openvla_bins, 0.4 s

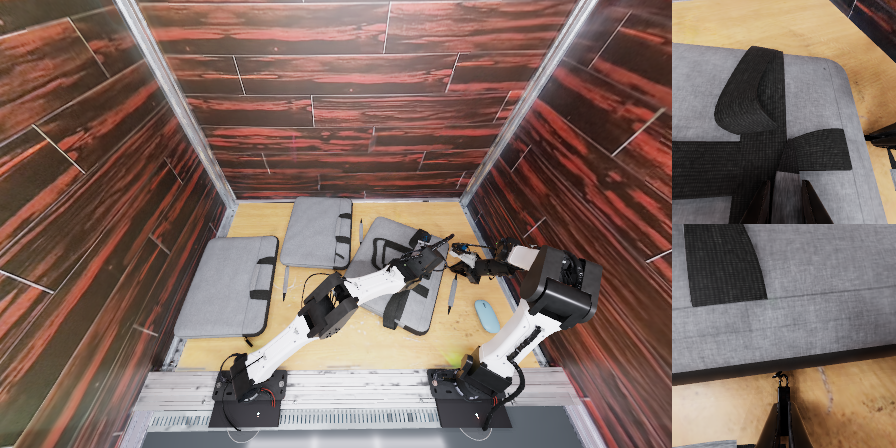R 461 175 863, -50 22 84, 57 -65 51, 8. L 312 134 829, 46 -11 88, 86 29 -41, 20. Camera 801, -1 -63 -78

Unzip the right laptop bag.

134 119 136 121 133 121 0 128 128 128 128 128 128 0
